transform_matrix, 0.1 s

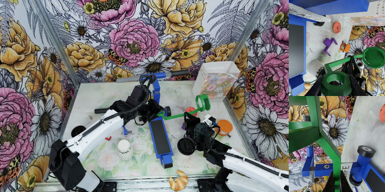R 299 -162 207, 97 12 -21, -19 -16 -97, 9. L 293 -17 247, 30 -71 -63, 23 -59 78, 43. Camera -109 72 860, 64 -2 -77, -3 -100 0
right matrix: 0.150 -0.192 0.970 0.299 -0.980 -0.159 0.120 -0.162 0.131 -0.968 -0.212 0.207; gripper: 0.009
left matrix: 0.924 0.234 0.302 0.293 0.382 -0.587 -0.714 -0.017 0.010 0.775 -0.632 0.247; gripper: 0.043

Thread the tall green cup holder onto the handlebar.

right matrix: 0.160 -0.190 0.969 0.298 -0.978 -0.160 0.131 -0.162 0.130 -0.969 -0.211 0.207; gripper: 0.027
left matrix: 0.928 0.229 0.294 0.293 0.373 -0.591 -0.716 -0.017 0.009 0.774 -0.634 0.246; gripper: 0.030
